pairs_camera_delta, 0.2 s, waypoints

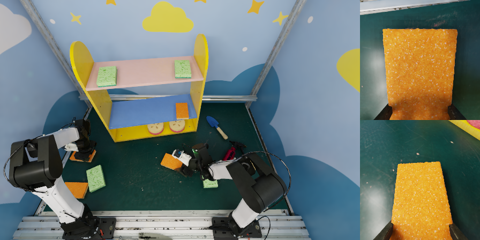R -5 238 811, -71 18 68, 39 -71 59, 59. L -509 196 841, -28 59 76, 8 -78 63, 59. Camera 800, 2 -63 -78

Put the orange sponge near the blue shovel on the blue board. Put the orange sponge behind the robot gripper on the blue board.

R: position x=-2 y=-10 z=-11 rotation rx=+0.9 ry=-0.9 rz=-0.2 grip=-7 | L: position x=+0 y=-12 z=-14 rotation rx=+0.4 ry=-0.1 rz=+0.0 grip=-10
